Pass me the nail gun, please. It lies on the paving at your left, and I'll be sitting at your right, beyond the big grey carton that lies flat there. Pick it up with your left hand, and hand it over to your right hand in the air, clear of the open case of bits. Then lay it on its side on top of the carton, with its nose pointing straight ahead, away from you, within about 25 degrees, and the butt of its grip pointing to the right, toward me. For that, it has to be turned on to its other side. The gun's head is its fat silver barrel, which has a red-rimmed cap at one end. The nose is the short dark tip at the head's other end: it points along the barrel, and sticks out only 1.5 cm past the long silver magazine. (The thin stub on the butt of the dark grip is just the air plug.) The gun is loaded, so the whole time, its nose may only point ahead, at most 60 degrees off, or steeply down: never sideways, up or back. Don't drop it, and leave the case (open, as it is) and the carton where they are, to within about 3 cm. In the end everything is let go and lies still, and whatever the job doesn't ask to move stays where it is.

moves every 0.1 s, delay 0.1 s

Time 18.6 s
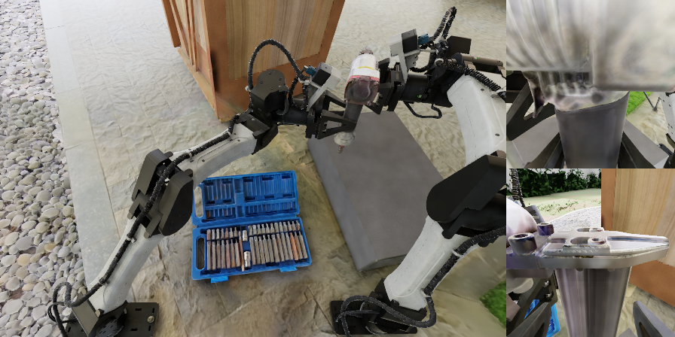C557 R560585368407519531532504595066 L559587341596488473472494404044

R498505500498499503460
R498504499499499502462
R498503499499499502462
R499502499500499501462 L500498499
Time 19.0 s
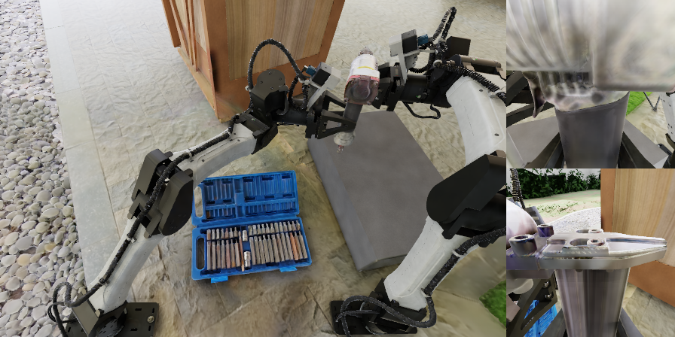C557 R560585368406518530532505595038 L559587341596488473472493404044

R499501498 L500498499
R499501498 L500498499
R499501498 L500498499
R499501498 L500498499
R499501498 L500498499
R499501499 L500497498
R499501498 L500498499
R499501498 L500498499
R499501498 L500498499
R499496499 L500504499
R499491499 L500510499
R499491499 L499510499501500499530
R499491499 L498510499501500499530
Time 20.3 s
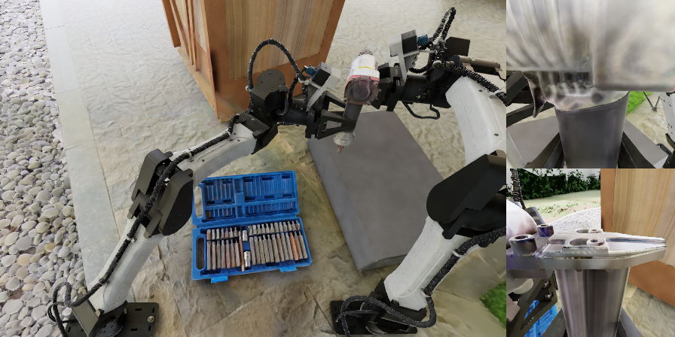C557 R560585368406517530531504595038 L559587341596488473473494404045

R500494500 L493514502498498501527
R500500500500500500490 L500500500500500500500
L500500500500500500500
L501500500
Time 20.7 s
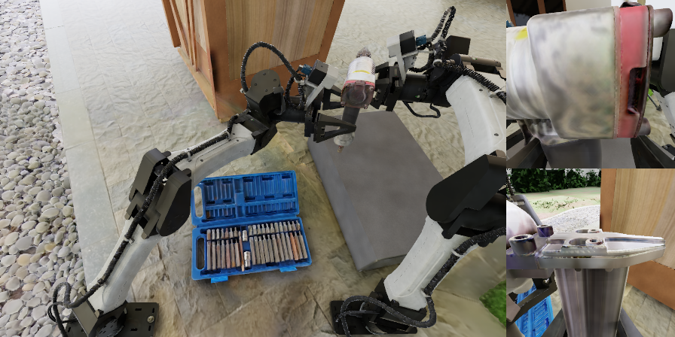C557 R560586369407520531532500595038 L557583339594483471472505404073

L500502501
L500503501
L500503501
L500504501
L500505501
L500506501
L500508501
L500508501
L500509501
L500510501
L500511501
L500516502
L501521502
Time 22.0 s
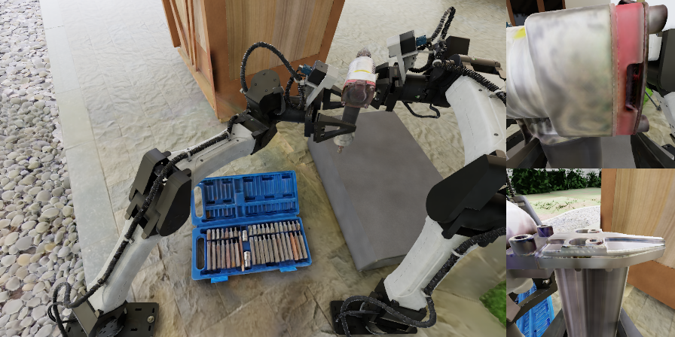C557 R560586368407519531532501595038 L557583339594483471471506404073

L499527504
L497532506
L492537509497499503500
L489540511495498504500
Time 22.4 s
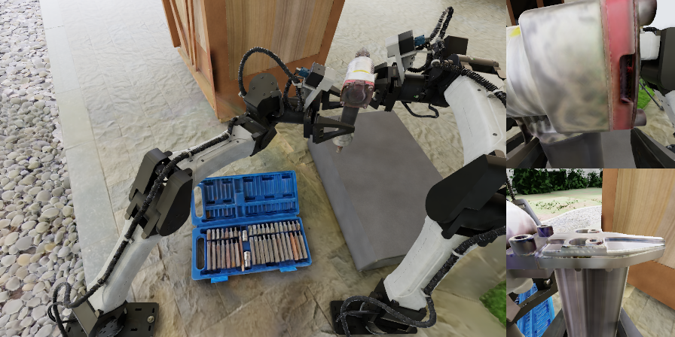C557 R559586368407519530531501595038 L556583338594481471473510404074

R503499501 L489540510494498505500
R505497500 L487538511492498507500
R508495500499501503490 L486537512491498509500
R510494500499501503490 L485537513490498509500
